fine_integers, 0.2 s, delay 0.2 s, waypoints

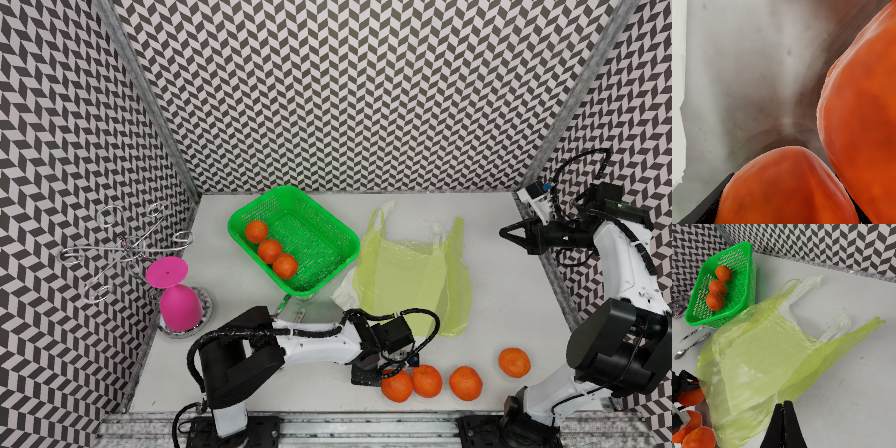R 366 -316 260, 47 67 -58, 60 -72 -35, 0. L 152 -1 25, 17 -11 -98, -98 8 -18, 71. Camera -120 67 903, 63 1 -78, 0 -100 -1
36597,-31604,25991,-22828,-6073,-9371,0,15153,-147,2465,-20803,22667,-3089,7085

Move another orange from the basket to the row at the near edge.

36501,-31614,25959,-22897,-6066,-9340,0,14653,354,3965,-20822,22652,-2992,8440
